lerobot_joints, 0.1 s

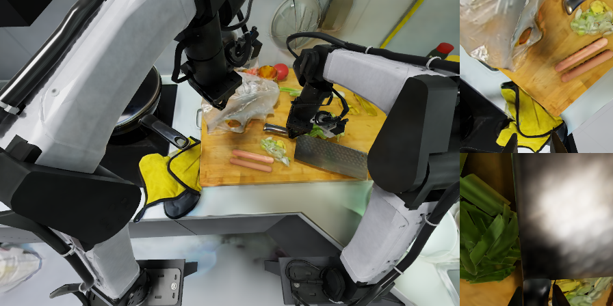R joints 5 120 97 -68 -2 116, 396 -190 65, -2 4 -100, -93 36 3, 22. L joints -29 116 133 -95 0 20, 354 35 244, 19 -8 -98, -74 -66 -9, 25. Camera 58 10 546, 48 -1 -87, -2 -100 0
{"right_j1.pos": 4.8, "right_j2.pos": 120.0, "right_j3.pos": 96.7, "right_j4.pos": -68.2, "right_j5.pos": -1.5, "right_j6.pos": 116.3, "right_grip.pos": 24, "left_j1.pos": -29.4, "left_j2.pos": 116.4, "left_j3.pos": 132.6, "left_j4.pos": -94.8, "left_j5.pos": -0.4, "left_j6.pos": 19.8, "left_grip.pos": 28}

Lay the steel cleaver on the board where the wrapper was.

{"right_j1.pos": 5.1, "right_j2.pos": 120.0, "right_j3.pos": 95.6, "right_j4.pos": -66.6, "right_j5.pos": -0.7, "right_j6.pos": 117.4, "right_grip.pos": 0, "left_j1.pos": -29.4, "left_j2.pos": 116.4, "left_j3.pos": 132.6, "left_j4.pos": -94.8, "left_j5.pos": -0.4, "left_j6.pos": 19.8, "left_grip.pos": 28}
